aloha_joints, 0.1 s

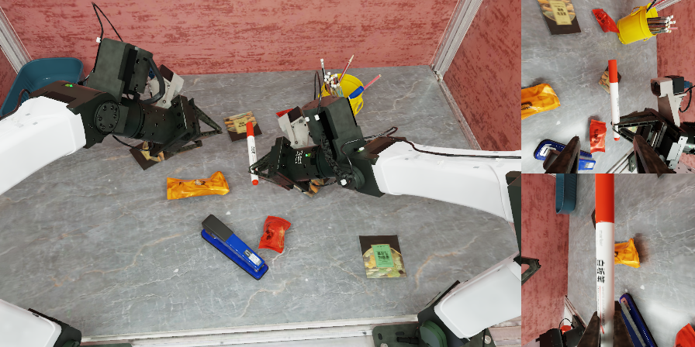R joints 33 85 47 0 -27 52, 297 -22 136, 33 76 -56, 6 -61 -79, 13. L joints -24 86 69 -32 28 -39, 331 67 202, 33 -67 -67, -7 -72 69, 50. Camera -121 -1 697, 59 -4 -81, -7 -100 0
[-0.421, 1.500, 1.202, -0.553, 0.487, -0.674, 0.54, 0.571, 1.478, 0.815, 0.005, -0.475, 0.910, 0.14]

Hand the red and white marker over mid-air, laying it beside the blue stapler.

[-0.430, 1.521, 1.229, -0.542, 0.524, -0.686, 0.54, 0.598, 1.472, 0.813, 0.122, -0.437, 0.964, 0.00]
